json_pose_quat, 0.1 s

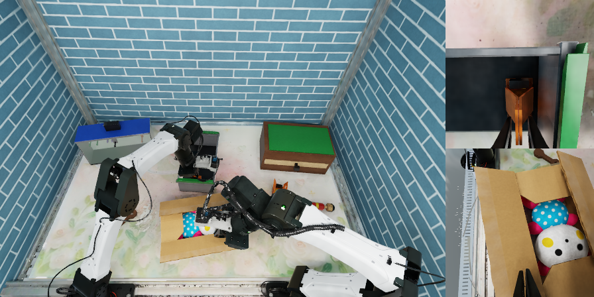R 112 -53 217, 4 56 -83, 100 -5 1, 0. L 396 34 72, -2 -25 -97, -100 8 0, 17. Camera -132 -48 875, 64 -2 -77, -1 -100 2
{"right": {"position": [0.112, -0.053, 0.217], "rotation": [0.199, -0.693, -0.659, -0.216], "gripper": 0.000}, "left": {"position": [0.396, 0.034, 0.072], "rotation": [0.092, 0.674, -0.727, 0.086], "gripper": 0.017}}

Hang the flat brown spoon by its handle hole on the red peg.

{"right": {"position": [0.112, -0.063, 0.263], "rotation": [0.211, -0.677, -0.671, -0.215]}, "left": {"position": [0.399, 0.042, 0.117], "rotation": [0.134, 0.680, -0.710, 0.127], "gripper": 0.016}}
